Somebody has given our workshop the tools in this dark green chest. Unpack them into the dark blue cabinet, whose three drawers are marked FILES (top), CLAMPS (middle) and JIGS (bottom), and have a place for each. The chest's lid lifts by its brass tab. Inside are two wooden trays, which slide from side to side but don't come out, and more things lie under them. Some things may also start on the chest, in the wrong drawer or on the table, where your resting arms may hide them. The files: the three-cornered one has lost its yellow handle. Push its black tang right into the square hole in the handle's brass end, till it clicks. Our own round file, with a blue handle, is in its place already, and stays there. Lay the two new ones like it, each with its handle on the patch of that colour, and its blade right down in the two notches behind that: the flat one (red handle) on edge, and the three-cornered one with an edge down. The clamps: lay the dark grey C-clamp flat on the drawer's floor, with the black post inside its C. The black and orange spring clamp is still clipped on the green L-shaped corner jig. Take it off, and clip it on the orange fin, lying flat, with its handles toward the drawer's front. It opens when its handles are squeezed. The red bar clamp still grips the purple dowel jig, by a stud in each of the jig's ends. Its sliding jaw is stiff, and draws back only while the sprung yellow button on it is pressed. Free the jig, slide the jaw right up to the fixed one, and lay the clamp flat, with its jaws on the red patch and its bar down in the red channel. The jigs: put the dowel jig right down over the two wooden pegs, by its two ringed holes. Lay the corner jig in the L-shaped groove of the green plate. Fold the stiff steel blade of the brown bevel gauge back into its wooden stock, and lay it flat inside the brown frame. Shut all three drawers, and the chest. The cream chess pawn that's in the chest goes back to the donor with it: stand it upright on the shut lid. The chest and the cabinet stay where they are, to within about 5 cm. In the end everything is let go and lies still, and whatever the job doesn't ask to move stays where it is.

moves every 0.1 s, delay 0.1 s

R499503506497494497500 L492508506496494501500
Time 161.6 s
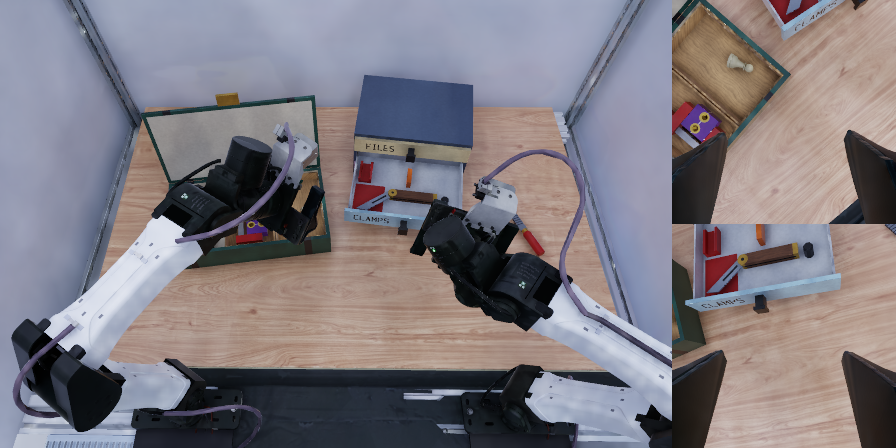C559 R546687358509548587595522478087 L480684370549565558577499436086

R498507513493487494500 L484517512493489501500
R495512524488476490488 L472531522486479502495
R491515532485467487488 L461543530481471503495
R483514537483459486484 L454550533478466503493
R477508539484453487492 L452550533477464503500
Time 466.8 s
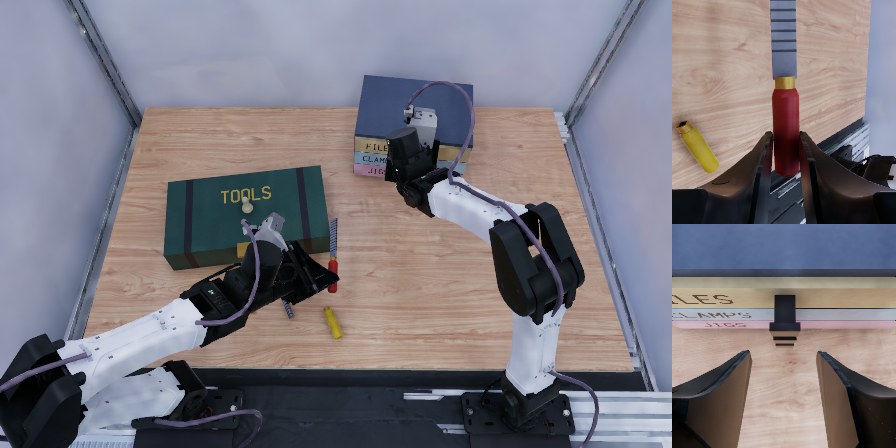C559 R538718420513552584599499485049 L494711350562550560563423499018

R499502501
R499502501
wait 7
R500502505
R501502510
R501502514
R500499517
R501494518502499501500
R502491517503498501500
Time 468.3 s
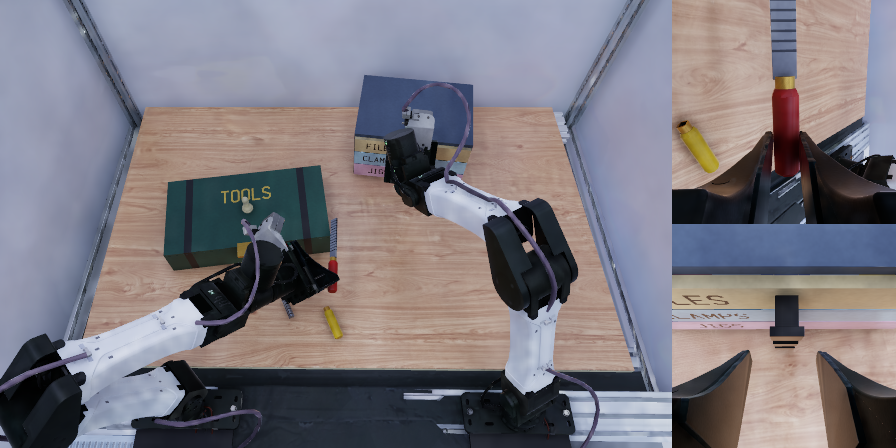C559 R538721422514553583599498485049 L494711350562550560563423499018

R501491515502498501500
R499492516502498501500
R498492517502497502500
R498493514502497501500
R498493510502497501500
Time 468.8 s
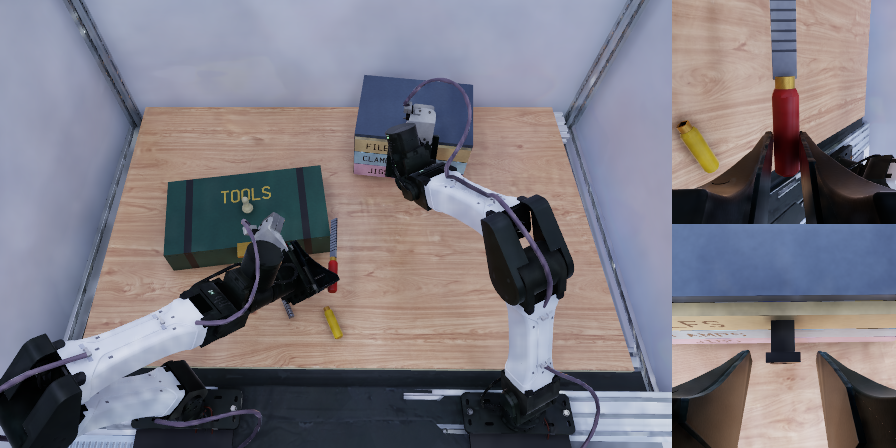C559 R539721425515552584599497484049 L494711350562550560563423499018

R497492509502497502500
R496491509502497502500
R496491509502497502500
R497491509502498502500
R498492507502498502500
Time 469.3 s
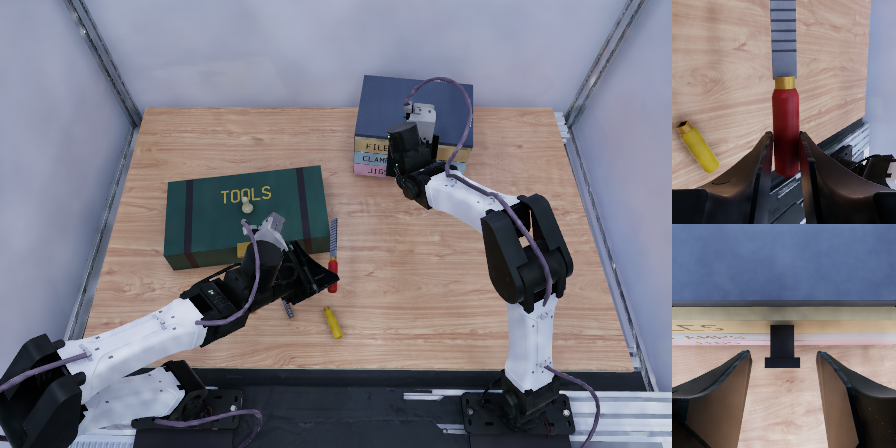C559 R539721426514552584599497485049 L494711350562550560563423499018

R499495505
R499499502
hold
hold
hold
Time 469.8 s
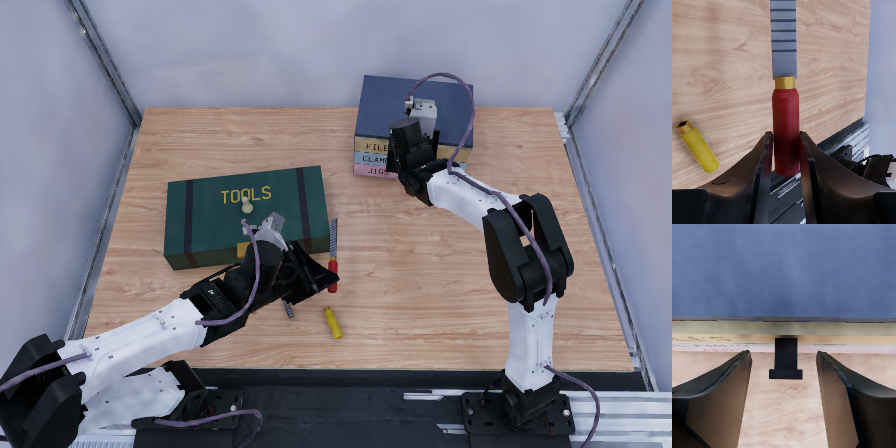C559 R539719428512552585599499486049 L494711350562550560563423499018

hold
R500500500500500500462
R500500500500500500462
R500500500500500500473
R498500500500500501491
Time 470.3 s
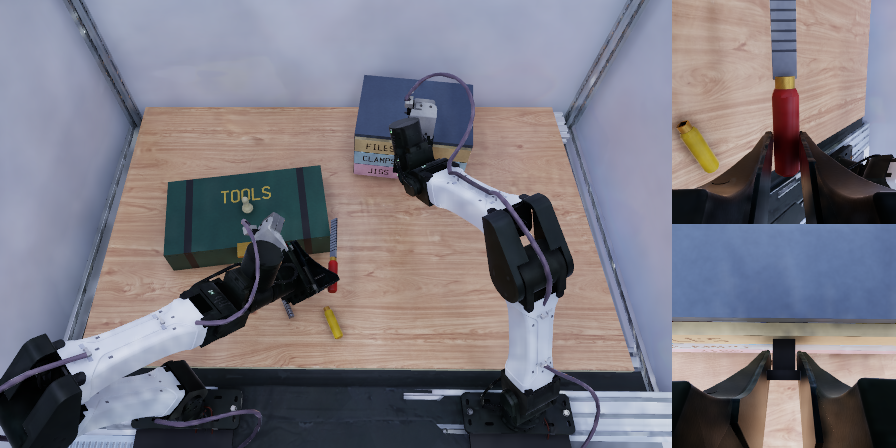C559 R539719428513551585599498486020 L494711350562550560563423499018

R498500500500500501491
R498500500500500501491
R497500496
R497500492
R495500481
R495500470
R494500456
R493500444
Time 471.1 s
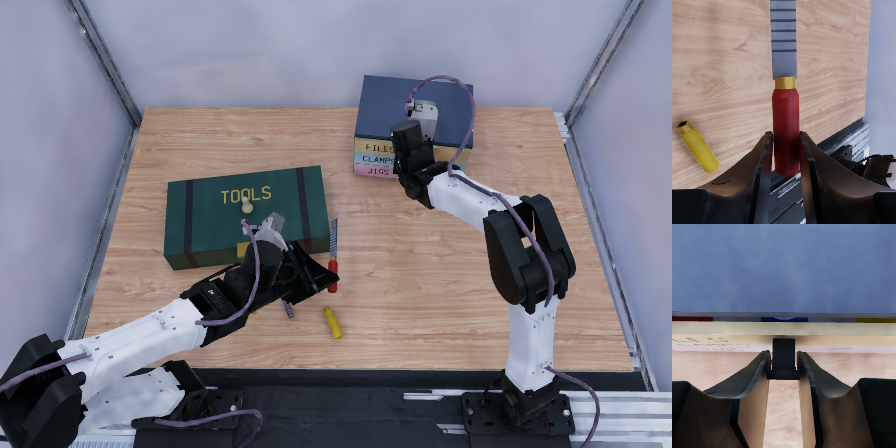C559 R539719426512550586599499486020 L494711350562550560563423499018

R494500453
R494500453
R494500452
R495500456
R494500452
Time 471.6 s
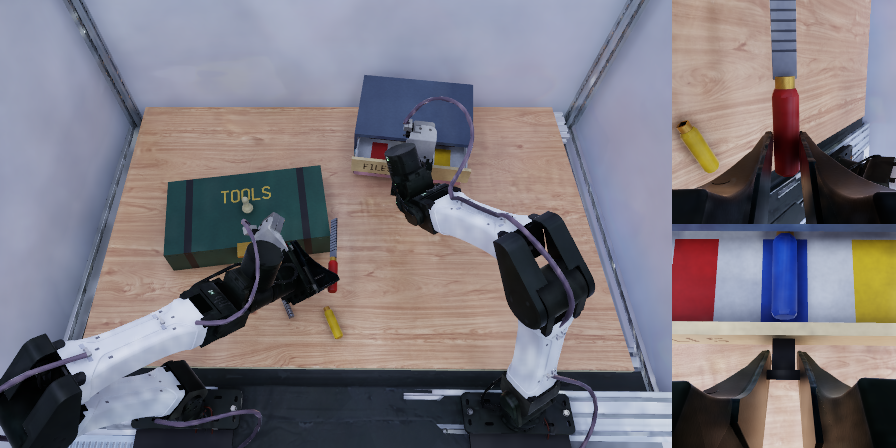C559 R537719412512550586599499486020 L494711350562550560563423499018

R494499453
R495500456
R495499457
R496499462
R496499463
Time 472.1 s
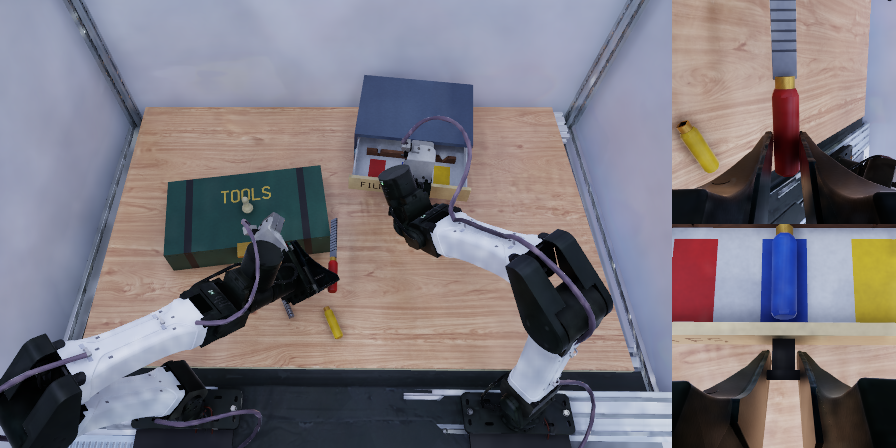C559 R535719400513551585599499486020 L494711350562550560563423499018

R497499467
R497499471
R498499474
R498499475
R498499476
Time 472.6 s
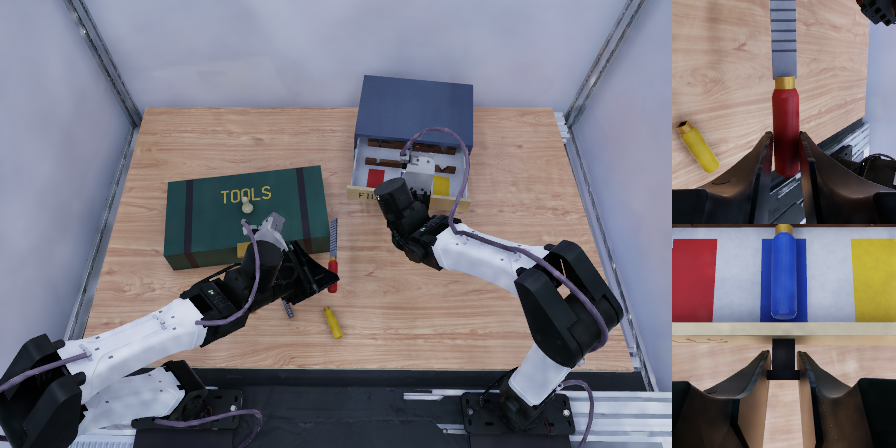C559 R534719394513551585599499485020 L494711350562550560563423499018

R498499476
R498499477
R498499478
R499498480
R499499482
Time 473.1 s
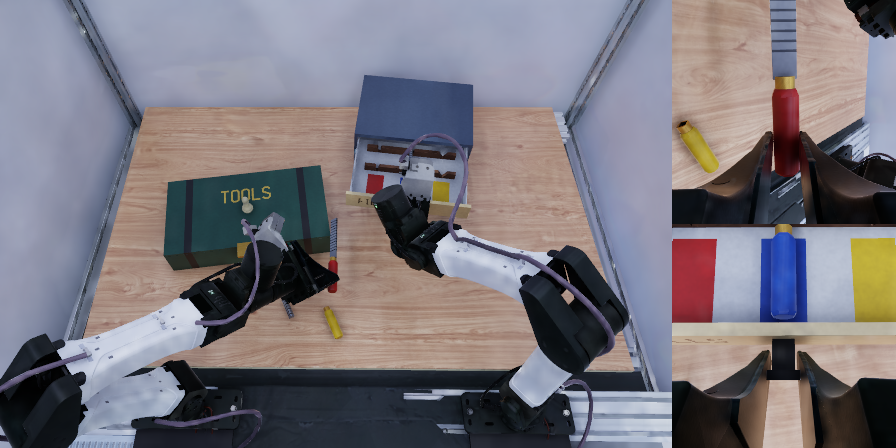C559 R534719390513551585599499485020 L494711350562550560563423499018

R499499484
R499499485
R499499486
R499499486
R500499488
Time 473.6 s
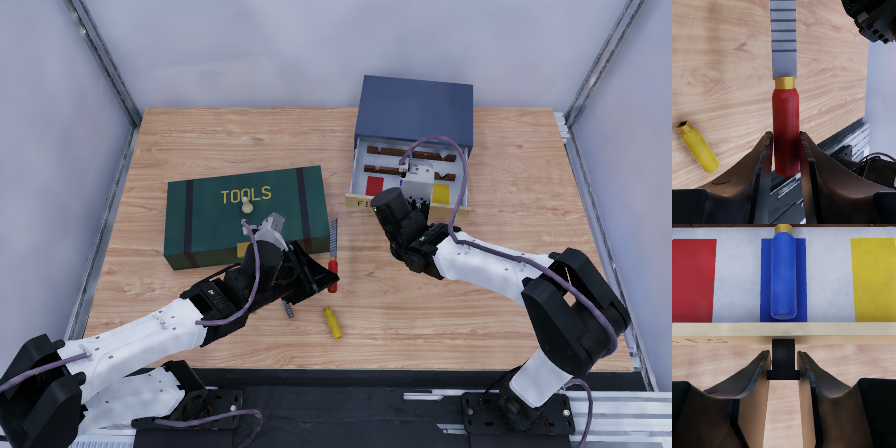C559 R533719388513551585599499485020 L494711350562550560563423499018

R501499493
R501499498
R501499500
R501499501
R501499501
R501499501
R501499501
R501499501
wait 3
R501499501500500499537
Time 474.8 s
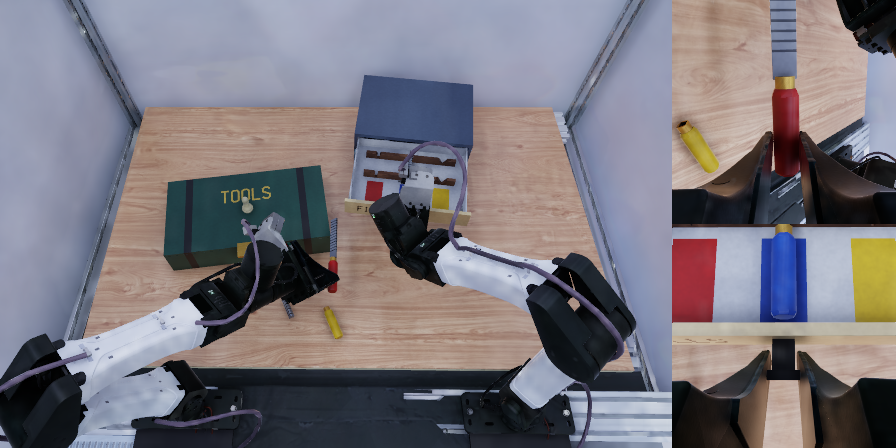C559 R533719386513551585599499485020 L494711350562550560563423499018

R501499501500500499538
R501499501500500499530
R502503501
R502504501
R502504501
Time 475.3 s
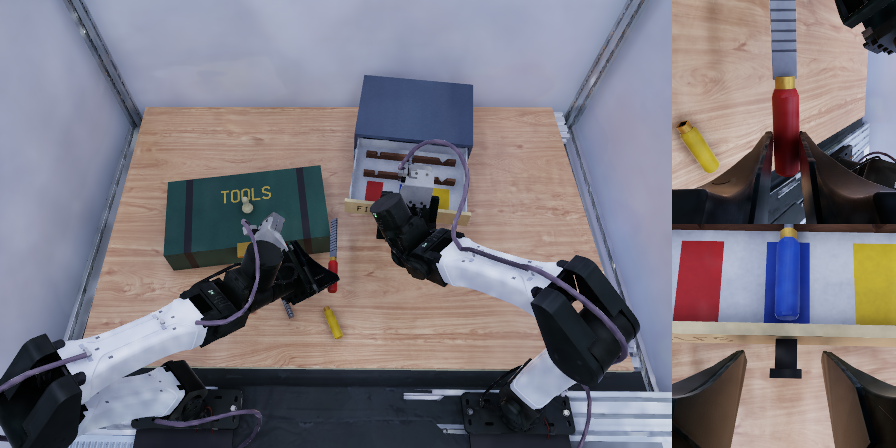C559 R533718386511551585599499487057 L494711350562550560563423499018

R502504501
R500502493
R498500485
R497496473
R496491463500502500500
R487483467498500513494
R478481476495498525494
R470483485491496535490
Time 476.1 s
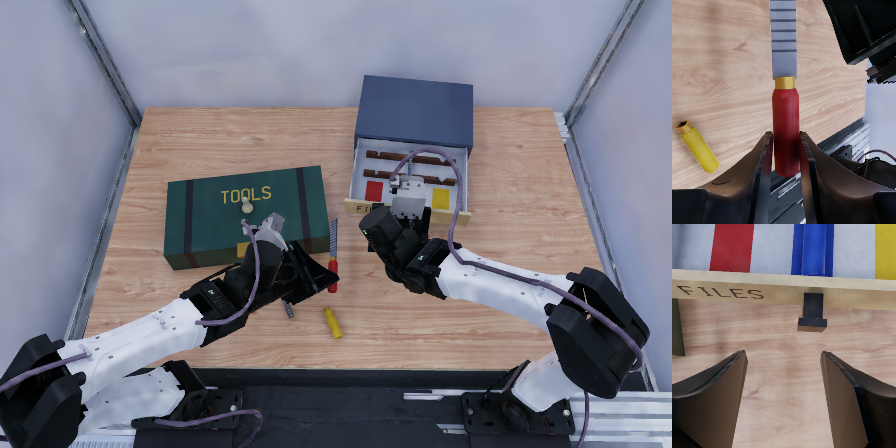C559 R526714377505552585600504492053 L494711350562550560563423499018

R459485489489492541494
R455484491488491542491
R452479492490490542494
R455477495493491538493
R460476497495492534500
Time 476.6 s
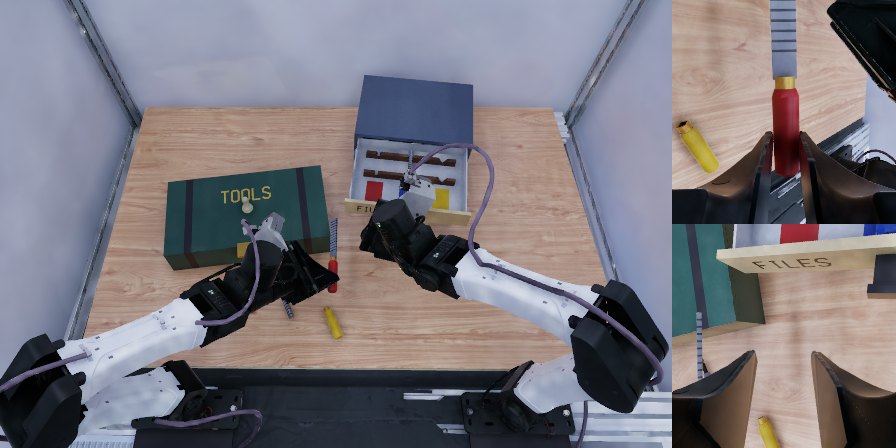C559 R514711372476559577590542496040 L494711350562550560563423499018

R469478498497494528500
R477482499498495522500
R485486499499497516500
R491491500500498511500
R496494500500499507500
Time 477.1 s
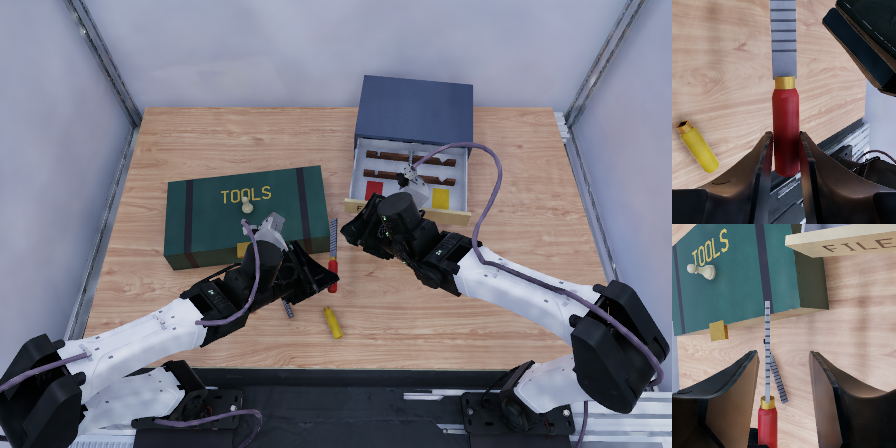C559 R505706371457554572577563498038 L494711350562550560563423499018

R498496500500500505500
R500497501500500505500
R500497501501501504500
R500497501501500504500
R500497500
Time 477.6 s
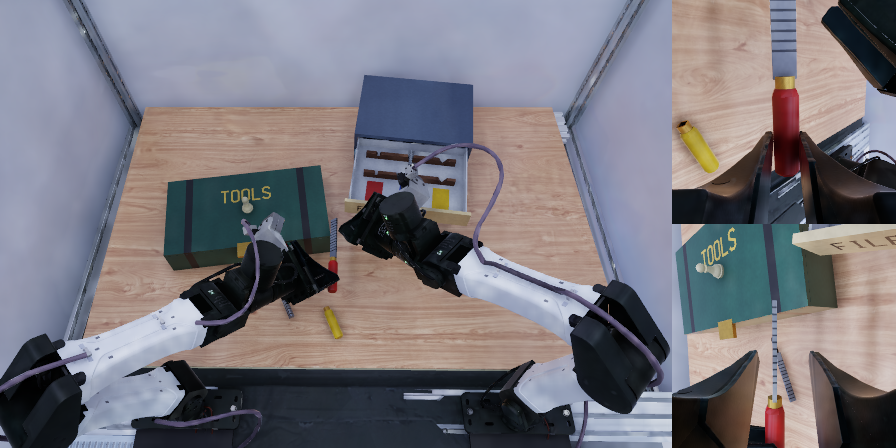C559 R505705371455553572575566498038 L494711350562550560563423499018

R499495501
R500497501
hold
hold
hold
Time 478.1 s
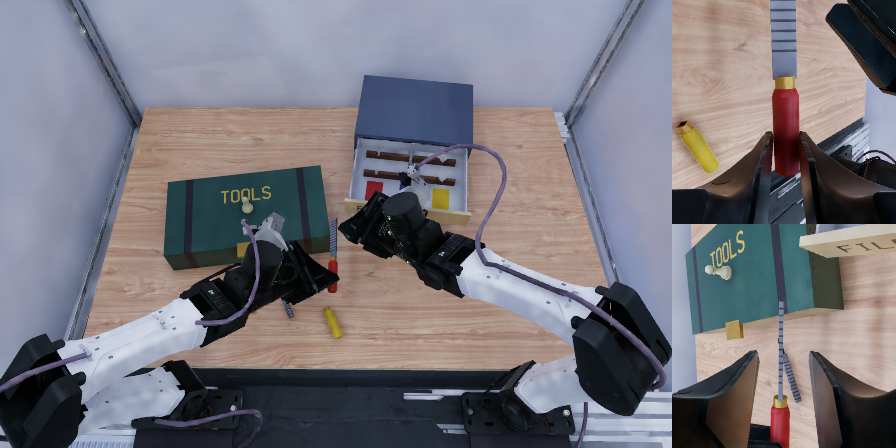C559 R504704372453551572573568499038 L494711350562550560563423499018

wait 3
R498503500
R495505501
R491508502
R486511503500501500500
R484515503500501500494
R485517502500501499494
R488513502500501499495
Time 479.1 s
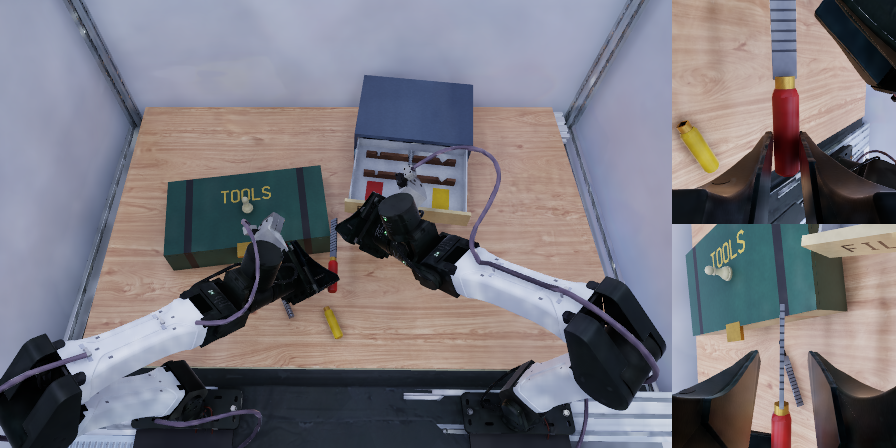C559 R502706372453551572572569499034 L494711350562550560563423499018

R490511502
R491512502
R491512501
R491512501
R492512501
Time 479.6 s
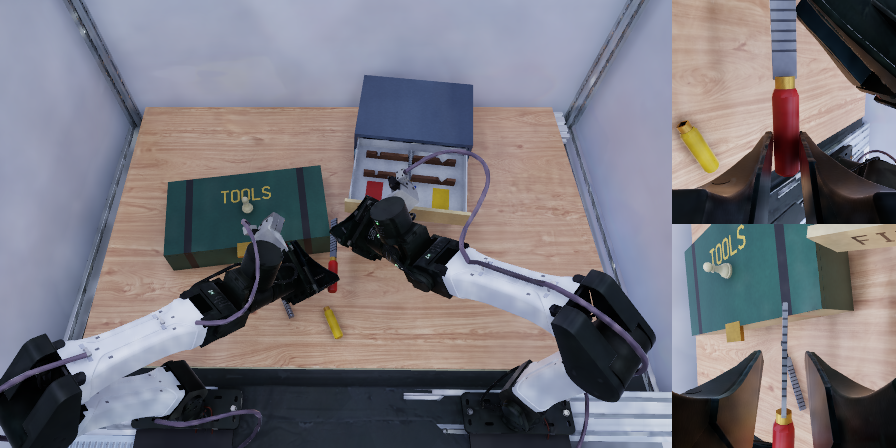C559 R499708372452551572572569499032 L494711350562550560563423499018

R493511501500502499495
R494511501500502498495
R495510501
R497510501
R497509501500502498473
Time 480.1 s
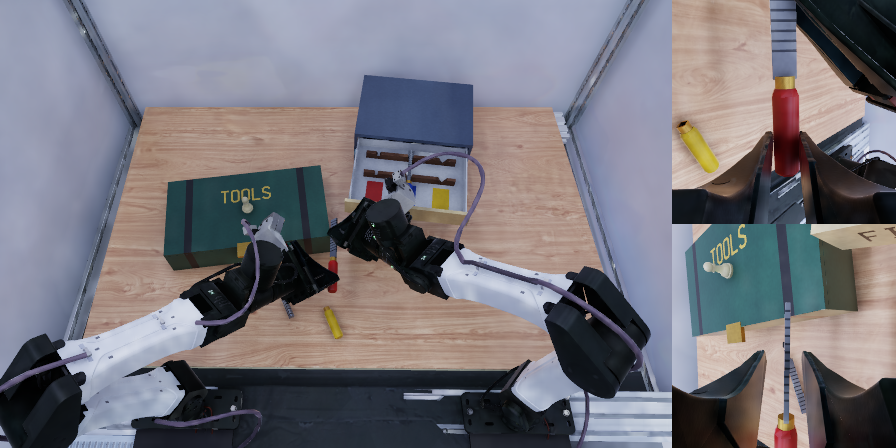C559 R498709373452550572572570499027 L494711350562550560563423499018

R497508501500501498473
R497509500500501498484
R497507500
R498506500
R499505500 L502498499
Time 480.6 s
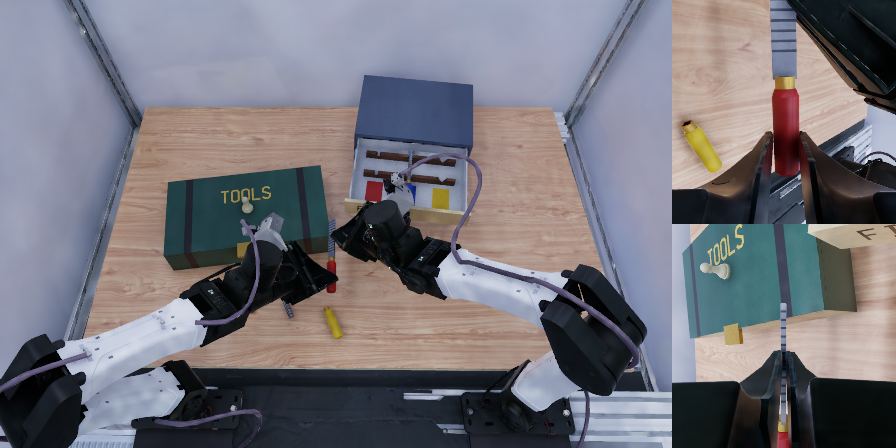C559 R497710373453550572572569499004 L494712350561551561564423500018

R500503500 L503497500
R501502500 L503496500
R501502500 L503496500
R501502500 L503496500
R501502500 L503496500
R501502500 L503496500
L503496500
R501502500 L503496500
L503496500
L503496500
L503496500
L502496500
L502496500
R501501500499500499514 L502496500
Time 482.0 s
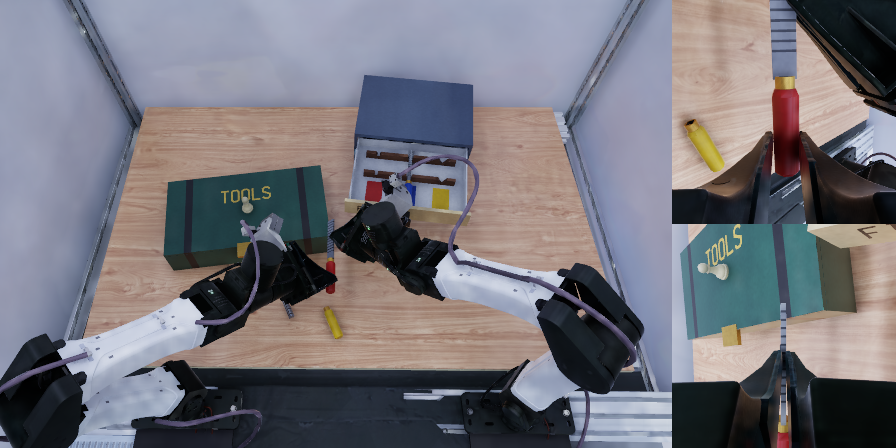C559 R497711373453550573572569499004 L493713350560552561565424501018

R501501499499500499510 L502496500
R501501500499500499508 L502496500
R500496500 L496505500499498503490
R500495500 L493508501498497504490
R500495499 L493508501498497504490
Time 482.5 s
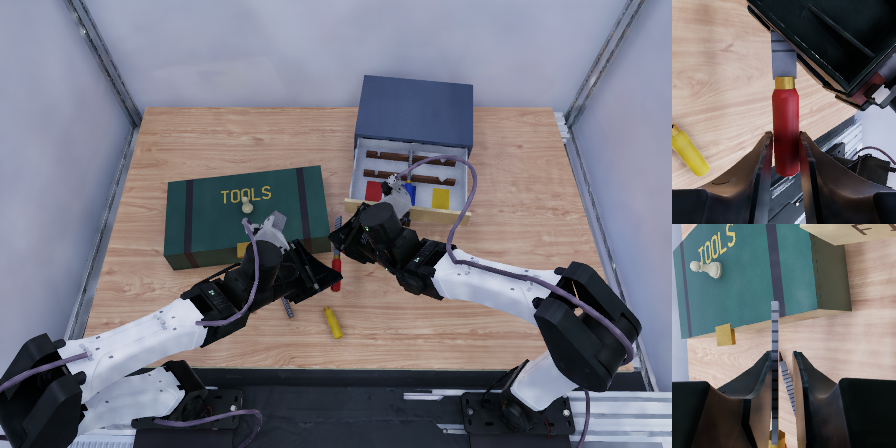C559 R497713373454552572573568498014 L496710350565547560561421497018

R498496500 L493508501498497504490
R497498500 L493508501498497504490
R496499500 L493507501498497504490
R496500500 L493507501498497504490
R496499501 L494507502498498504490
R497498502 L496505502499498503490
R498497503501501502487 L498502502
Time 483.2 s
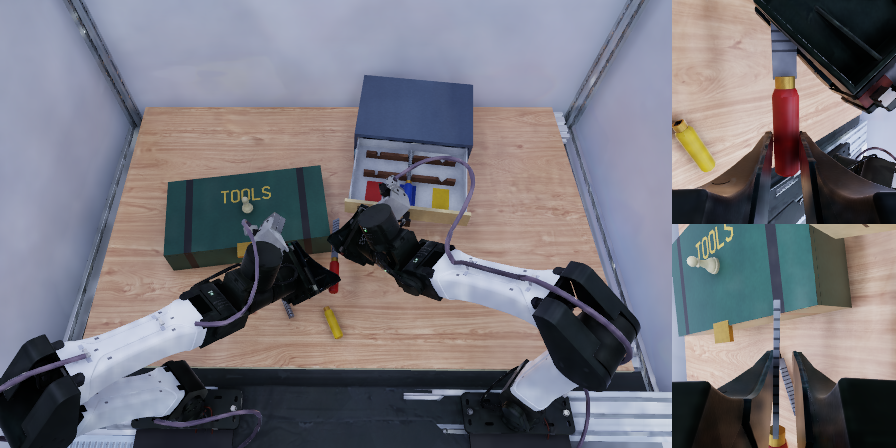C559 R496713372454553572574567498013 L495711350563550560563422499018

R498496503501501502487
R499497503501501502494 L500499502
R499498503 L500499502
R499498503 L500499502
R500498503 L500499502
R500498503 L500499502
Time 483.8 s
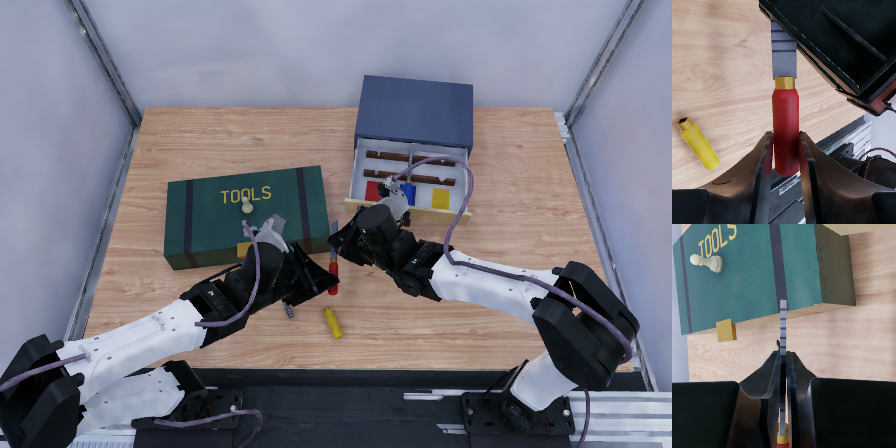C559 R496713372453552572573568498004 L495712349562551560564423499018

R500498502 L501498502
R500498502 L501498502
R500498502 L501498502
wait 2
L500499500500500499527
L500499500500500499527
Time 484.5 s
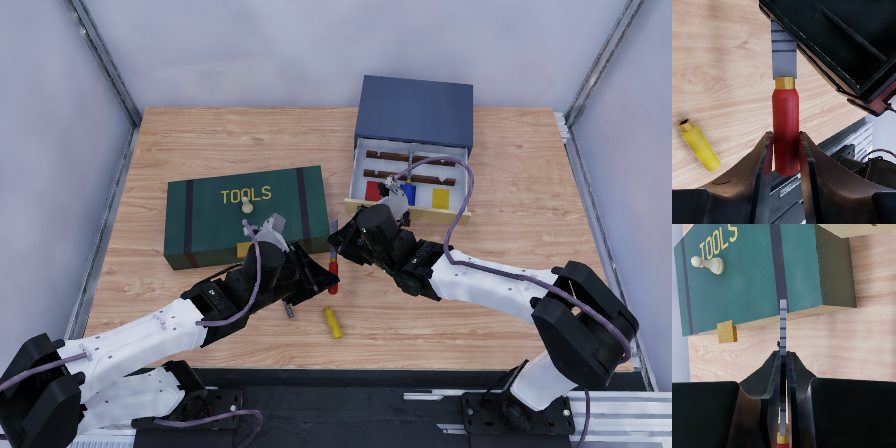C559 R496713372453552572573568498004 L495712350561551560564423499018

L500499500500500499524
L502500497
R499498500 L502501496
R499498500 L502502496
R499498500 L502502496
R499498500 L496497492
R499498499 L490493489
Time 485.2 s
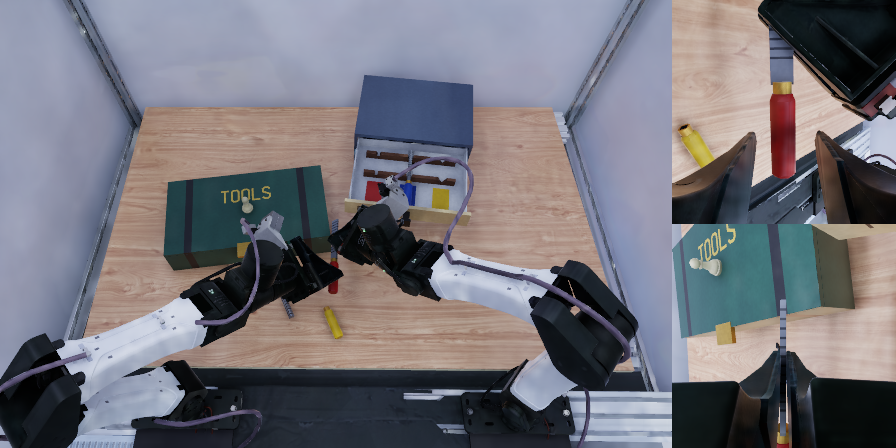C559 R496713372454552572573568498004 L494711351561550562564423499043

L480486483
L472484479
L473491480496501503500
L478498482495502505500
L487509487494503506500
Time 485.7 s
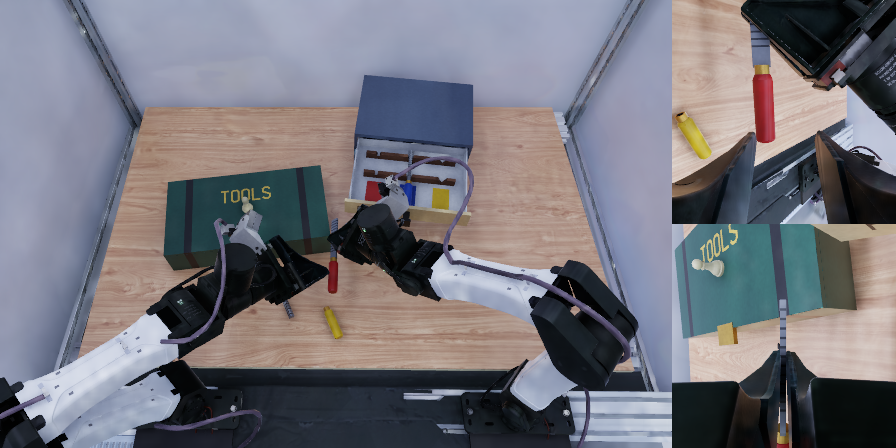C559 R496713373454551572573568498004 L488700347563543565559419497043

L493514490494503507500
L496515492495503507500
L497512494497503505500
L498509495498503505500
L499508496498503504500
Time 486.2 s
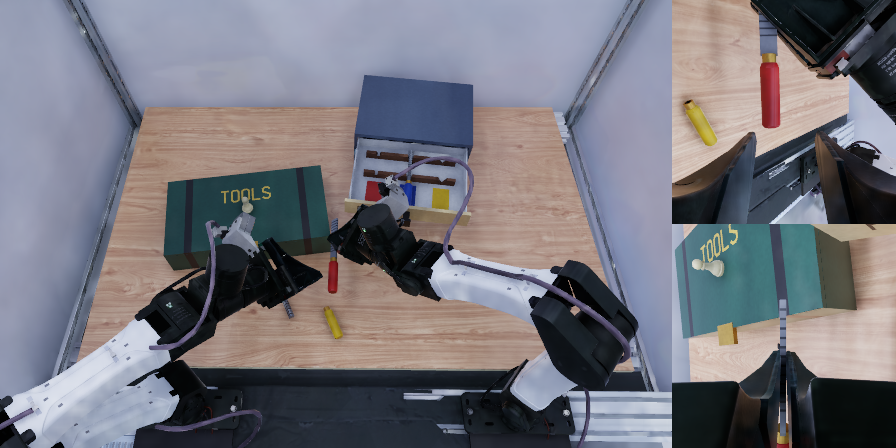C559 R496713373454551572573568498004 L485700345562546563560420499043

L498507497498502504500
L499505498
L499502499
hold
hold
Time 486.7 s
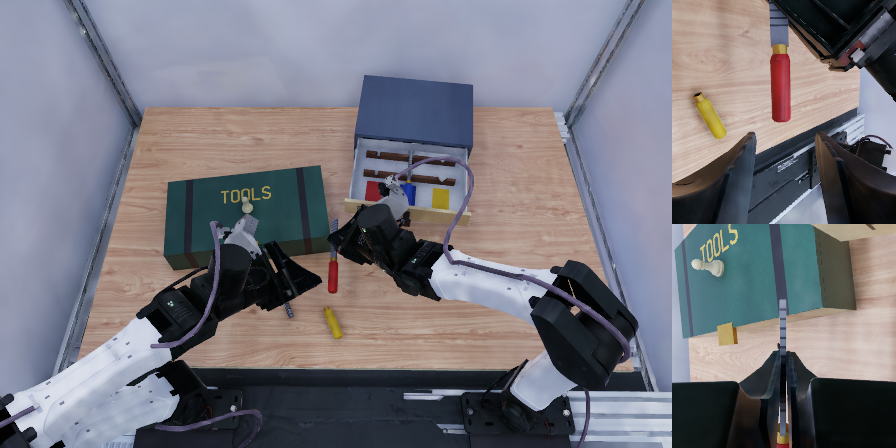C559 R496713373454551572573568498004 L485703344562550561563423499043

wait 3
R504491510500501496498
R510484520500502491498
R519471538499504483498
R525460553499505476498
R532468561496506469498 L502505499498498505500
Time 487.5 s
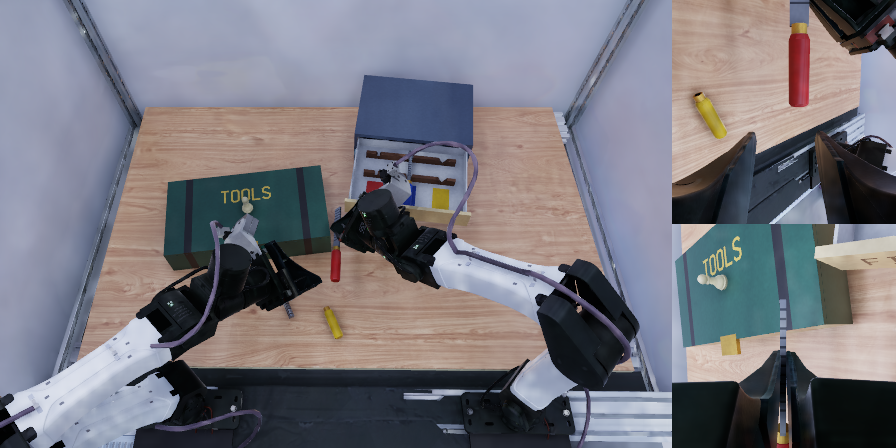C559 R498705379458552574576565498004 L485703344562550561563423499043

R540487560492506462498 L505511498495496511500
R548512557487506457498 L509522496489492521500
R553525556484506455498 L510533494484489529500
R556532556483505455498 L506541494482485535500
R556533555483505456498 L499545494482482539500
